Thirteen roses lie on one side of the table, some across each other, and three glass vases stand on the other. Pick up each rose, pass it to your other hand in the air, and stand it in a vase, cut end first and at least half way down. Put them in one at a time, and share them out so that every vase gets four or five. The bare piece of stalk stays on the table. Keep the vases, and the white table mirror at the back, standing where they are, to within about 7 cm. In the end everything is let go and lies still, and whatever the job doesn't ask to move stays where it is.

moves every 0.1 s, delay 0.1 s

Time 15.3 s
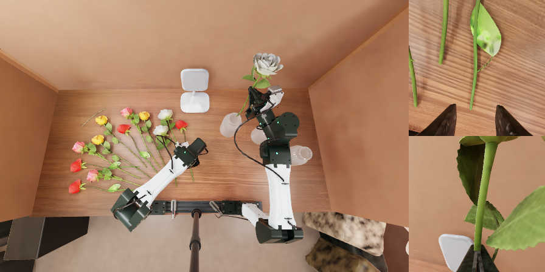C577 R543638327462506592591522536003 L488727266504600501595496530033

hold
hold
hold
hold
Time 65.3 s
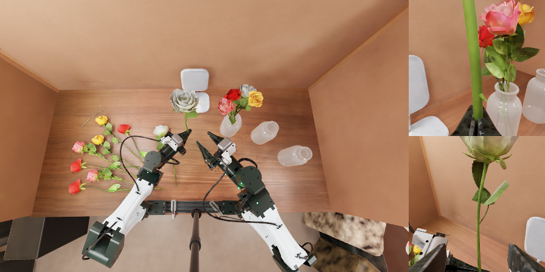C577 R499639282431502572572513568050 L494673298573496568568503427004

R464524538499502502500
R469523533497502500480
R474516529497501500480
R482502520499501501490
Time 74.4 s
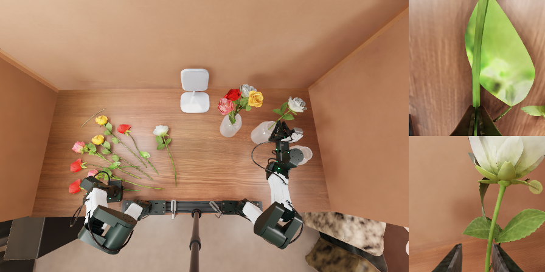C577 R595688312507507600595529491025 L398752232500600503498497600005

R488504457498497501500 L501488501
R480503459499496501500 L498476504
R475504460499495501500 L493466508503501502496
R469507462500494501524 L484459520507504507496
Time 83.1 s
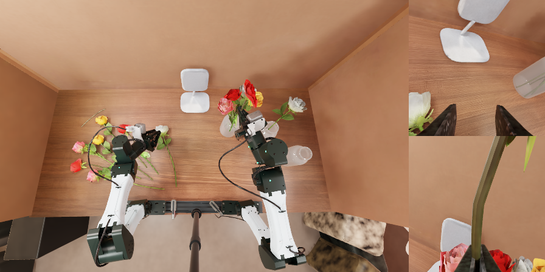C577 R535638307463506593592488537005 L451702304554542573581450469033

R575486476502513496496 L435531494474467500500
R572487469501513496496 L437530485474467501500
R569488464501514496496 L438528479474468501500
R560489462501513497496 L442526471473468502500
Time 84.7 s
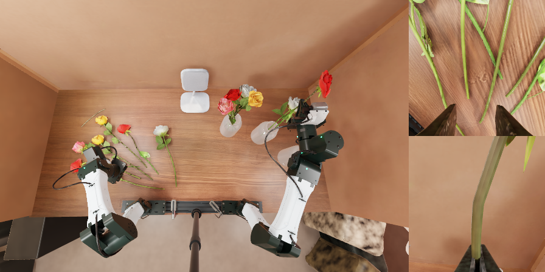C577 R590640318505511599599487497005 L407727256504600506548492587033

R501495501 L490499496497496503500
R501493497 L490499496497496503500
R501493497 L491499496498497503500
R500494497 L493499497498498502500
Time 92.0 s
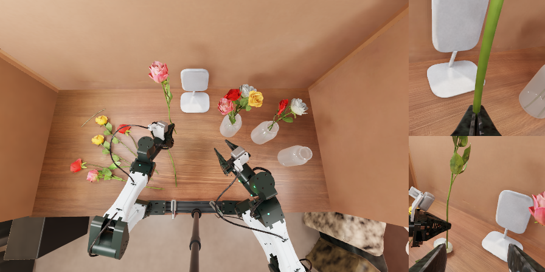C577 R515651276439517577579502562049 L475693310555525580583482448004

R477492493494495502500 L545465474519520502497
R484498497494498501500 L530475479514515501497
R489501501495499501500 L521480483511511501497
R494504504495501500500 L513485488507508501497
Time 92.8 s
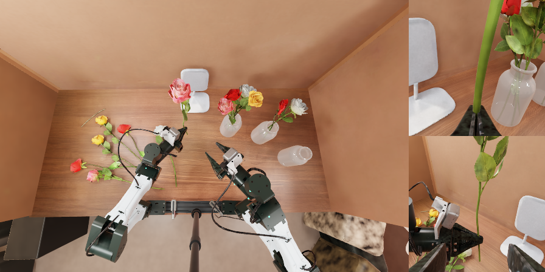C577 R508646272432518572573506568049 L489684304570511571572494431004

R496506504496501500500 L507488492505504500497
R497505503497501499500 L506489494504504500497
R499503502 L503493496503502500497
L501496499
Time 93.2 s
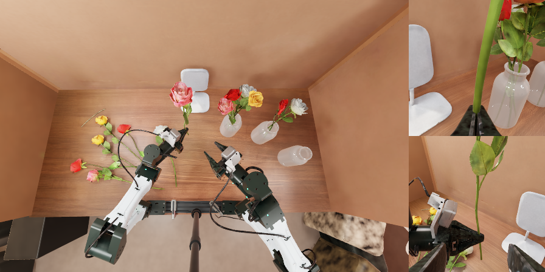C577 R507648273433521571574508567049 L490682302572509569569496428004

L500497500
hold
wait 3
R496498503502499501500
R493497506503500503500 L500499500
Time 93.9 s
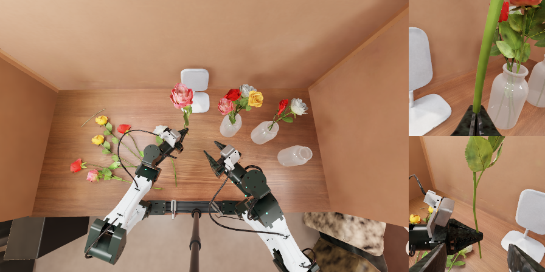C577 R507648274434521572574508567049 L490682301572508569569497428004

R485496515506500505500
R479501522506500505500
R471510531505500505500
R465519536503501504500
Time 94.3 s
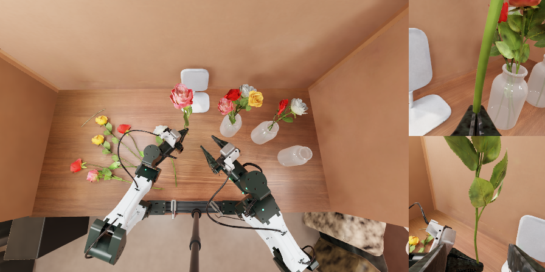C577 R502638278432504573573506568049 L490681301572508568569497428004

R462524539500501502500
R462528540498501500500
R470520533498501500480
R474512528499501500480
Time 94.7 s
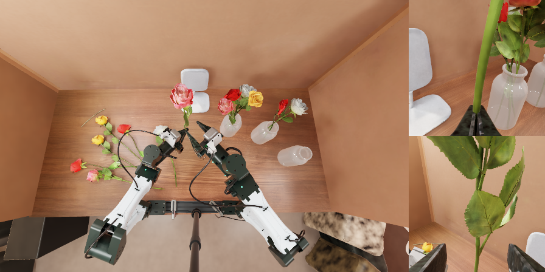C577 R490643292432499573573506568045 L490681301572508568569497428004

R482501520500501501490
R488496514
R494497508
R496498505
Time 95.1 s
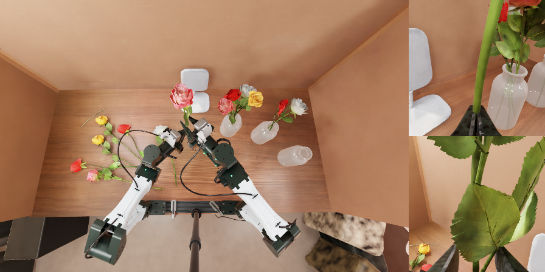C577 R484645298432500573573507568030 L490681301572508568569497428004

R497500503
R497500503
R498500502
R498500502
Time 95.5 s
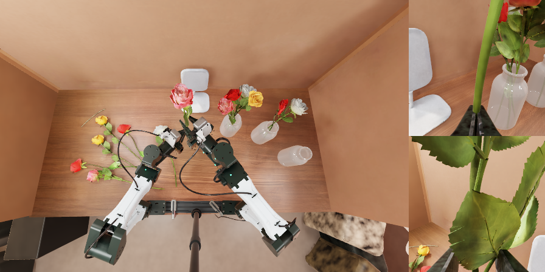C577 R484644299432500573573507568030 L490681301572508568569497428004

R498501502500500500470
R499501501500500500470
R499500501500500500491
hold
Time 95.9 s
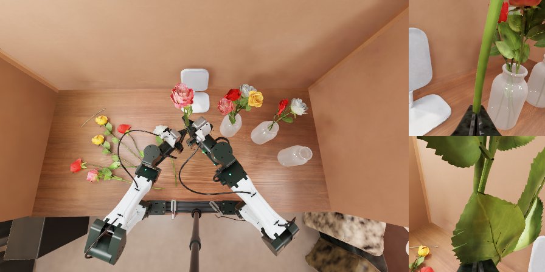C577 R483645299432500573573507568003 L490681301572508569569497428004

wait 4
R501500501 L497499497500500500531
L494499494500500500531
R510499505500502500498 L486501490499499500518
R518497508500504500498 L479508487496498500500
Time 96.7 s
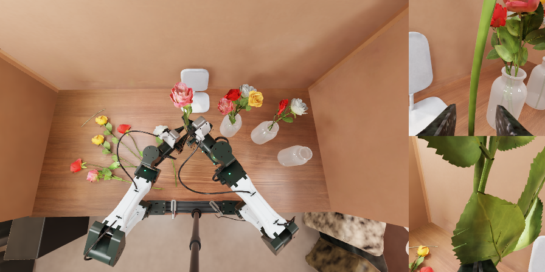C577 R483645299432500573573507568002 L490679300572506569569497428034

R533495515500507500498 L470520488489495500500
R548493521501510499498 L465528492485492499500
R565489522501512499498 L461536499478488498500
R574484518502513499498 L459543504473484496500
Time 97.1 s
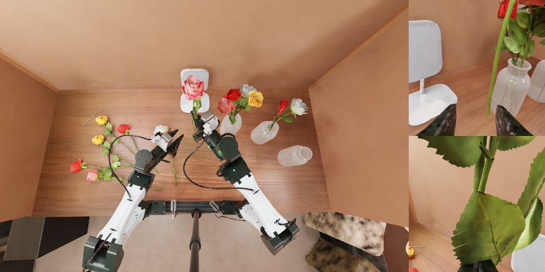C577 R493646307440502580580507560002 L481682297568514572574491433034

R579479512503513499498 L457547507470480495500
R579479508503513498498 L454545508470477495500
R580481501503513497498 L451542506470474495500
R579483497503513497498 L449537505471473495500
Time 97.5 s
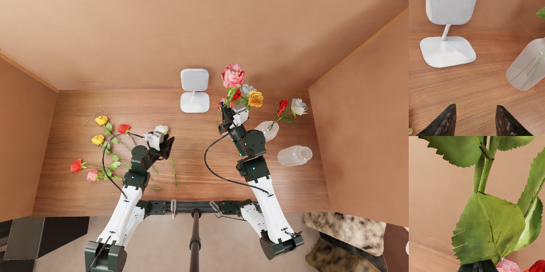C577 R521643314458504591591508542002 L468700297554540574584470455034

R579484490503513497498 L449533500471471496500
R577484485503513497498 L449533495471471496500
R575485478502513496498 L451530488472470497500
R573486473502513496498 L451529483472470497500
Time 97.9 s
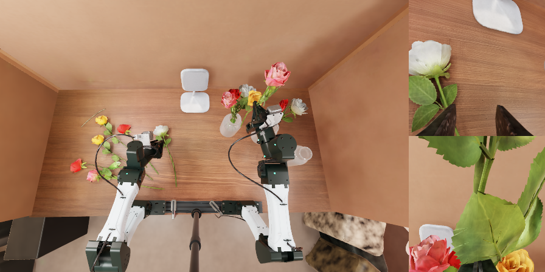C577 R550641314478505597597507521002 L453713293535566567591458493034

R568486470502513496498 L453526477473469498500
R562487469501513496498 L454524473473469499500
R549489479501510496498 L457520467472469500500
R540491488501508496498 L458517463472469500500
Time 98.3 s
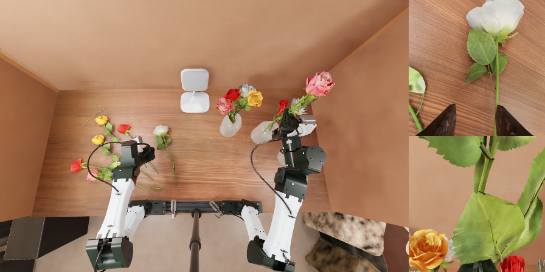C577 R576638307499506600600506501002 L439723282518586548586463534034

R526496506500504497498 L462511460473470501500
R518502521499502497498 L466508458473471502500
R509508529 L472503462477474503500
R504509529 L476501467480477503500
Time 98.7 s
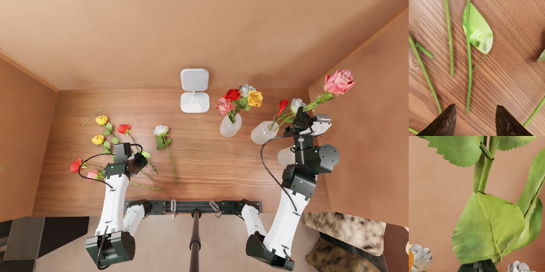C577 R586636310506505600600504494002 L429727266508598520572480567034

R501504520 L481500476485483503500
R498500513 L484500483489487503500
R499498504 L488500491493491503500
R499497500 L491500495495494502500
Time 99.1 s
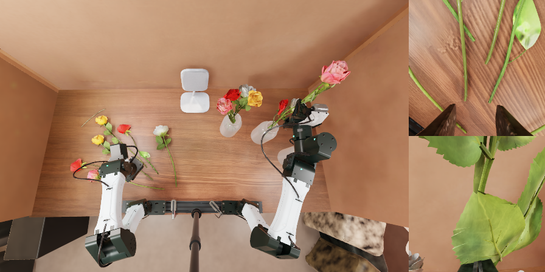C577 R587639317506506600600504494002 L425726258504600507561492579034

R499497499 L492501498496496502500
R498498499 L493501498497496501500
R498498499 L493501498497496501500
R498499499 L494501498497497501500
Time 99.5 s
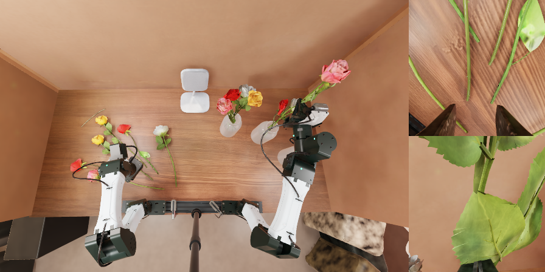C577 R587638317506506600600503494002 L424726258503600506560493580034

R499499499 L495501498498498501500
L497501499
hold
hold
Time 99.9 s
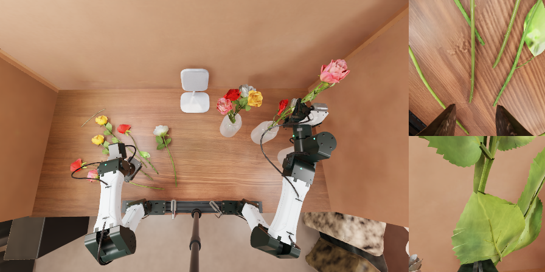C577 R587638317506506600600502494002 L423727257502600504558495581034

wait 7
R499501499 L500502500
R499503499 L500505499
R499510499 L499512499
R499517498500500501498 L499520498499500500500
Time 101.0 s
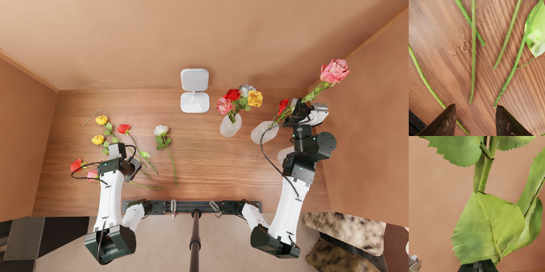C577 R587637317506504600600501494002 L423727258502600505558495581034

R499533498 L500530494497500499500
R500545499496500502498 L501537489495500499500
R501554500495500502498 L501539488495500499500
R501558500494500501498 L502539488496500499500
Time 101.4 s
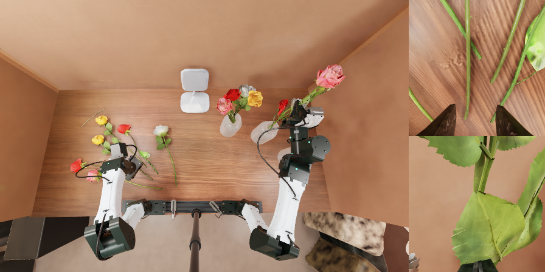C577 R587643317506501600600500494002 L421734260501600506557494582034

R501562498494500500498 L503536487496500499500
R502563497494500499498 L504533487496500499500
R503567496494500498498 L504529487496500499500
R504570496494500498498 L504527487496500499500
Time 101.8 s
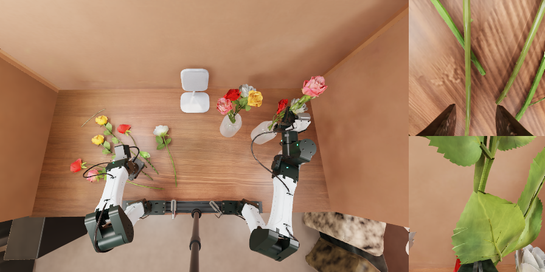C577 R586658317506503600600499494002 L421744260501600506557495582034

R506573497493500498498 L504522487496501499500
R507577499491500499498 L504519488497501499500
R507575499490500500498 L504514489
R505569498490500500498 L504512488497500499500
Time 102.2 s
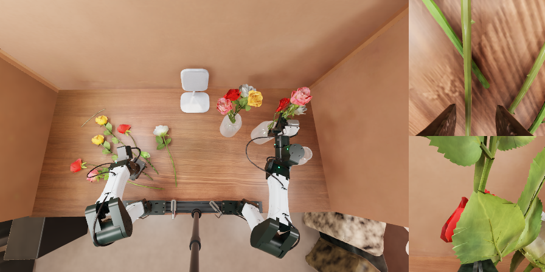C577 R587674317507502600600495493002 L421749259501600505557495582034

R504556497492500500498 L504509488497500499500
R503547497493500500498 L504508489497500499500
R503539496493500501524 L504508489
R502533496493500502524 L504508489
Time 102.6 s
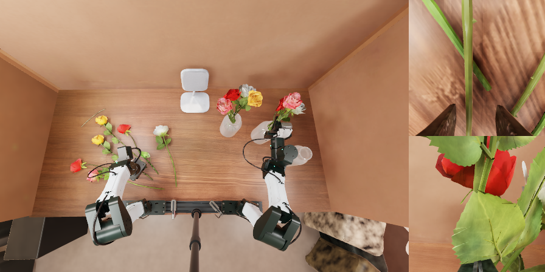C577 R588685317507505600599492493006 L421750259501600505557495582034

R502529495494500502516 L503506491
R502526494494499502500 L501503496
R502525489494500502500 L501501499500501500466
R502524485494500503500 L500501499500501500466
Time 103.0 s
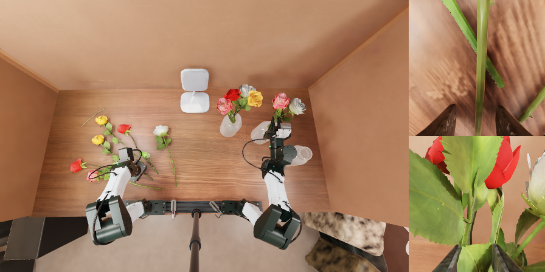C577 R588686317507505600599492493025 L422752256502600503557497582022

R501521477494500503500 L500500499500500500490
R501514470495500502500
R499509463497499501500 L500499500
R497509459497499501500 L500498500
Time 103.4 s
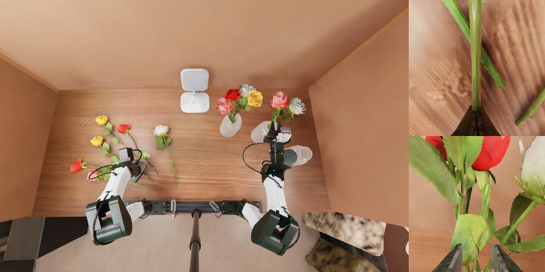C577 R588687311508508599599493492025 L422752256502600503557497582004

R489511460497497501500 L500491500
R482511462497496501500 L500484501
R472511467497495502524 L500472506502501500497
R466511471497494502524 L499462515506502501497
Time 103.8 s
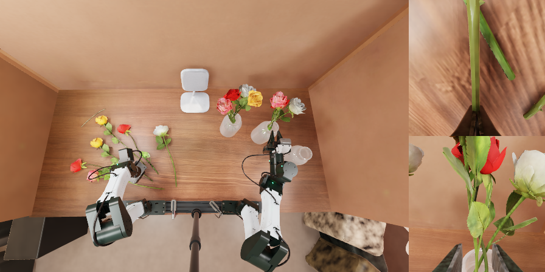C577 R584685299507507600599492494032 L422750253502600499557500582004

R459512475498493502512 L499458530513506502497
R455513478498493502500 L502457539517510502497
R457517478497494503500 L509463548521517502497
R462518477497495504500 L516469555524522502497
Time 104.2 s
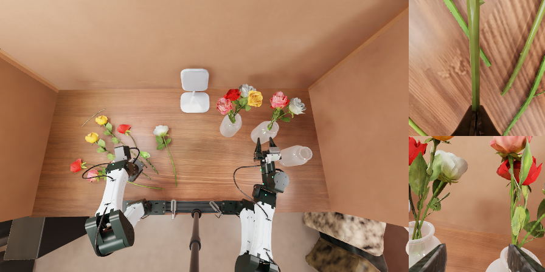C577 R568682291495504600599491505049 L422740259500600507560494580004

R466516480496495504500 L524472561528527501497
R468513484495495505500 L530471565531530501497
R470505489494494505500 L537468562531532502497
R471500494493493505500 L543467556530533502497
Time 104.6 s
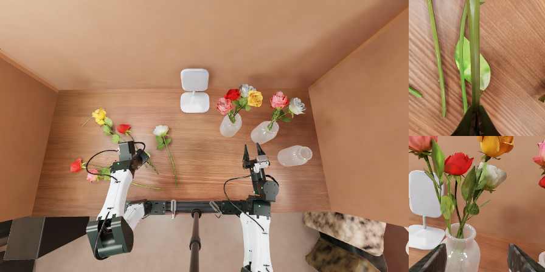C577 R553680284484502599598492516049 L428735279502593535578476558004

R472483498494492504500 L548465547529533502497
R470469501496490504500 L551464540528533502497
R469467502495489504500 L554462531528533503497
R466473502493489503500 L557460527528533504497
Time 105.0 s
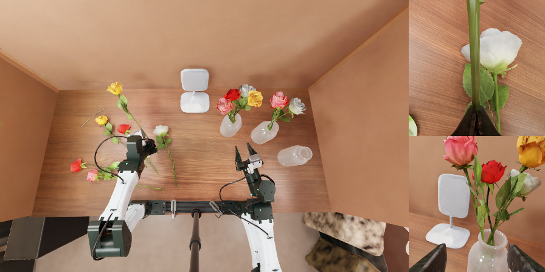C577 R541673282470507595595495530049 L442724297515577563591465520004

R465474500493488503500 L559457520529532504497
R465473498494488503500 L561454515530532504497
R466474496494489502500 L562451507530531504497
R464475494493488502500 L563449501530531505497
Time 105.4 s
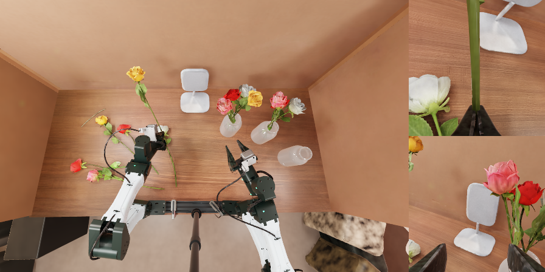C577 R528662280455511588589499546049 L459711306535553577593468481004

R465475492493489501500 L562447492531530505497
R465475491493489501500 L561447487532529505497
R469479490493490501500 L555450481530526504497
R472482491494491501500 L549455478528524504497
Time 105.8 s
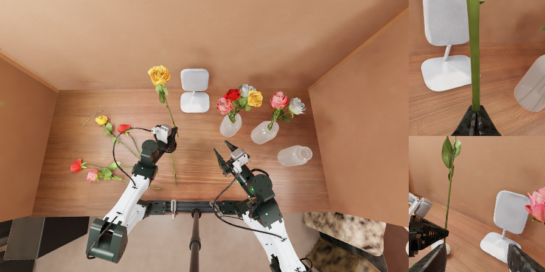C577 R515652276441515579580502560049 L478695307555526579583483447004

R479488493494494501500 L538464477522519503497
R484493495495495500500 L531470479518516503497
R491499498496498500500 L522479483512512502497
R495502501496500500500 L516484487509509501497
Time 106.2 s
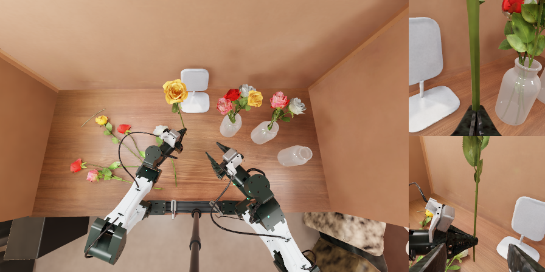C577 R508646272434517573574504567049 L488685302567511573574497433004

R497505502496501500500 L511488489506507501497
R499505503496501500500 L509489490505506501497
R499506504497501500500 L509490491504505500497
R500506504497501500500 L508490491504505500497
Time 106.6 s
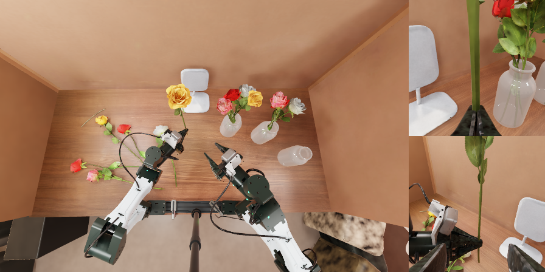C577 R507646272433517572573504568049 L490684302569509572572500431004

R500506504497501500500 L508490491504505500497
R500505503 L506491493504504500497
R500504503 L505494495502503500497
R501503502 L503498497
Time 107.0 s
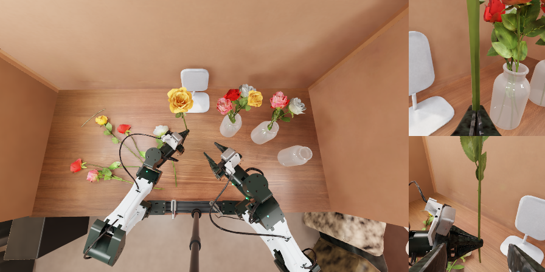C577 R507646272433519572574505568049 L491682300571507570570502428004

R501502501
hold
hold
hold
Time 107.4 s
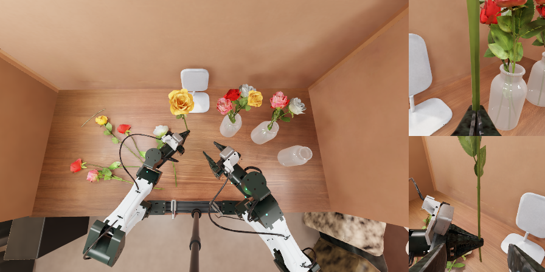C577 R506648273433520571574506567049 L492681299572506569569502427004

hold
hold
hold
R496500504501500501500
R493499509502500502500 L499498501
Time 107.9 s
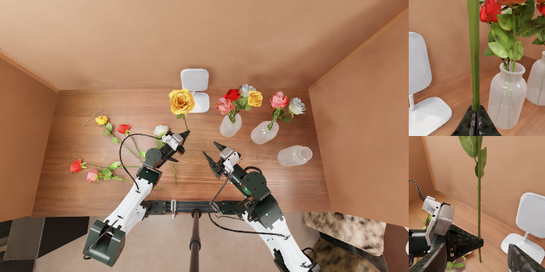C577 R506647273433520571574506567049 L492682299572507569569502427004

R484498519504501503500 L499498501
R477500526505501504500 L500498501
R468505535505501504500 L500498501
R462511539503500504500 L500498501
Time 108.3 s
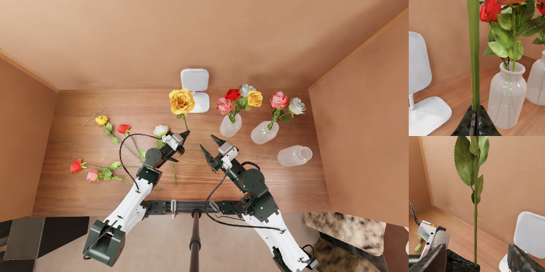C577 R502641280433508574574504567049 L492682299572507569569502427004

R461517539501500502500 L500498501
R463514536500500502500 L500498501
R469508528500500501480 L500498501
R474499523501500501480 L500498501
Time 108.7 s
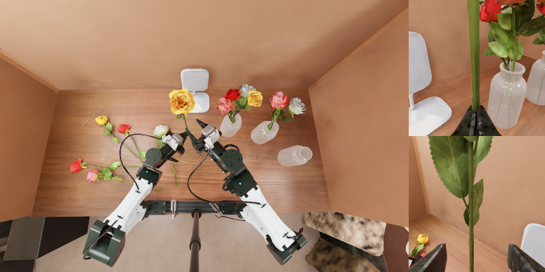C577 R490647295433506574574505567045 L492682299572507569569502427004

R482491513502500502490 L500498501
R487488508503500502500 L500498501
R491490503503499502500 L500498501
R494491501502499502500 L500498501
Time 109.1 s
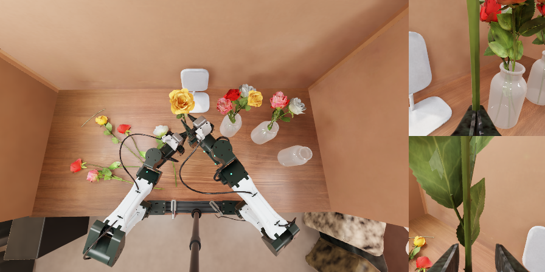C577 R485648300434506574575505566030 L492682299572507569569502427004

R495492500
R495492499
R495493499 L500498501
R495494499
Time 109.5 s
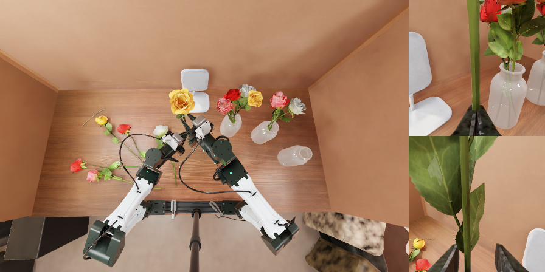C577 R484647301433505574575505566030 L492681299572507569569502427004

R496495499501499501470
R498496499501500501470
R499497499501500501491
R501498501
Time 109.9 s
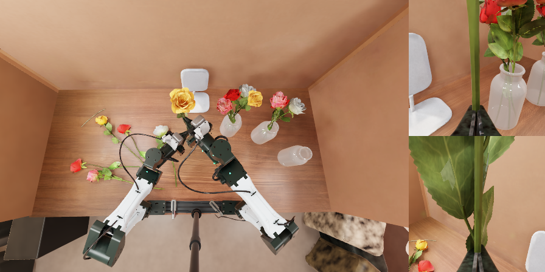C577 R483646300433504574574505567003 L492681299572507569569502427004

R501498501
hold
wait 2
L496501496500500500531
R501499500 L493500493500500500531
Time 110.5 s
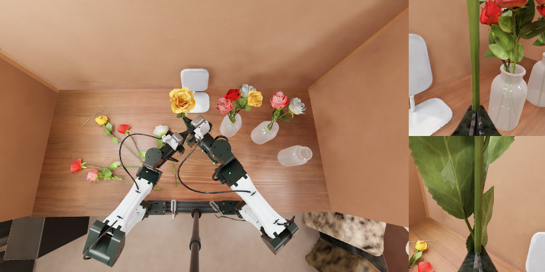C577 R483646300433503574574505567002 L492681299572506569569502428010

R505495498 L488502487498500499518
R509490495 L485508482496500499500
R521482495500501499499 L483522482488498499500
R531474495501502500499 L484532483482497499500
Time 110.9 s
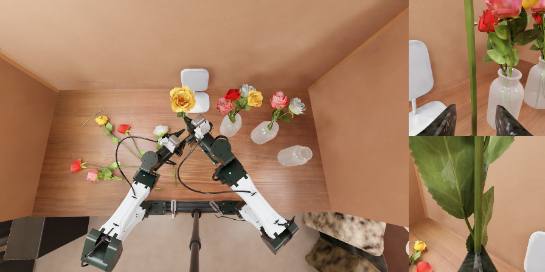C577 R484646301434505575575505566002 L489678296572505569569502428034

R549467500502505501499 L490541487474495498500
R559466503503507501499 L493546491469493497500
R567475509503510500499 L497550494465490497500
R570484513502511499499 L499547495464487498500
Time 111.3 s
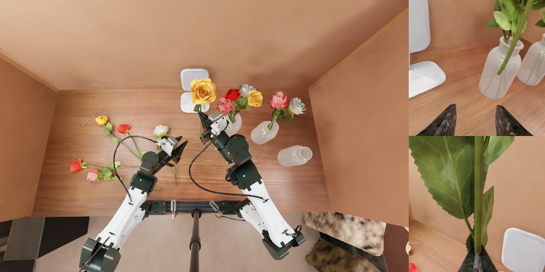C577 R500638304442506581582506557002 L486692291569527567572482433034

R574492514501512498499 L500542493465485500500
R575495511500513498499 L497541491466482502500
R576495504500513498499 L493539487467480505500
R576494499501513498499 L490538483467479507500
